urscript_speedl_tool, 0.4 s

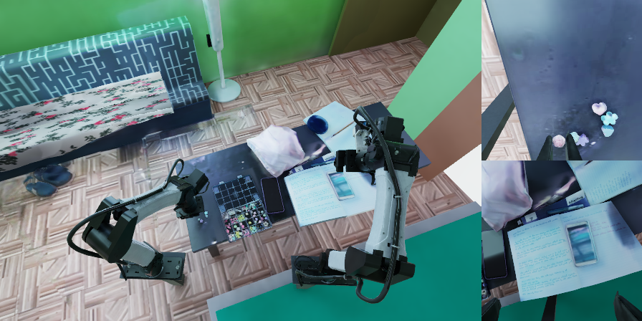R 341 683 410, 0 88 47, 100 0 -1, 92. L -195 961 343, 2 100 1, 97 -2 24, 9. Camera 993, -1 85 52, 100 1 0

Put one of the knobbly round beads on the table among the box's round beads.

speedl(in_tool([0.000, 0.000, 0.000, 0.00, 0.00, 0.00]), a=5) # right
rq_move(0) # right
speedl(in_tool([-0.026, 0.124, -0.052, 0.00, 0.01, -0.09]), a=5) # left
rq_move(246) # left
